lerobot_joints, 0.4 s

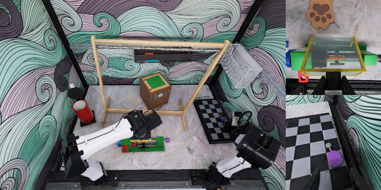R joints -48 93 28 31 -33 -20, 321 -512 77, 87 -14 -47, -16 -99 0, 47. L joints -59 86 78 -74 -14 -61, 182 79 187, 29 0 -96, 4 -100 2, 26. Camera -128 68 888, 65 0 -76, -1 -100 0
{"right_j1.pos": -47.6, "right_j2.pos": 93.2, "right_j3.pos": 28.3, "right_j4.pos": 30.6, "right_j5.pos": -32.7, "right_j6.pos": -19.9, "right_grip.pos": 51, "left_j1.pos": -59.0, "left_j2.pos": 85.5, "left_j3.pos": 78.5, "left_j4.pos": -73.8, "left_j5.pos": -14.4, "left_j6.pos": -60.7, "left_grip.pos": 28}

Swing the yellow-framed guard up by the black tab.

{"right_j1.pos": -47.6, "right_j2.pos": 93.2, "right_j3.pos": 28.3, "right_j4.pos": 30.6, "right_j5.pos": -32.7, "right_j6.pos": -19.9, "right_grip.pos": 52, "left_j1.pos": -48.2, "left_j2.pos": 92.5, "left_j3.pos": 85.0, "left_j4.pos": -68.3, "left_j5.pos": -15.8, "left_j6.pos": -48.0, "left_grip.pos": 23}
